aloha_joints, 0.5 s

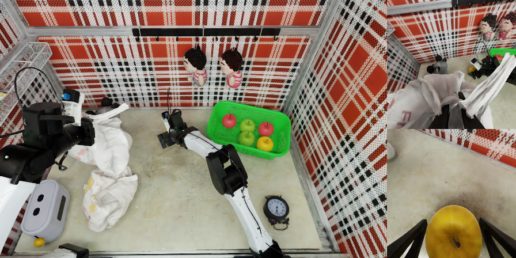R joints 32 145 118 -19 0 0, 550 38 35, 58 37 -72, 53 -85 0, 91. L joints -15 67 86 -49 -6 -2, 329 241 381, 86 -12 -49, -14 -99 -1, 16. Camera -121 -64 889, 64 -1 -77, -1 -100 0
[-0.256, 1.161, 1.504, -0.856, -0.112, -0.037, 0.17, 0.562, 2.537, 2.066, -0.337, 0.002, -0.004, 0.99]

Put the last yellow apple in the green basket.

[-0.256, 1.161, 1.504, -0.856, -0.112, -0.037, 0.00, 0.561, 2.516, 2.069, -0.377, 0.000, -0.003, 0.56]
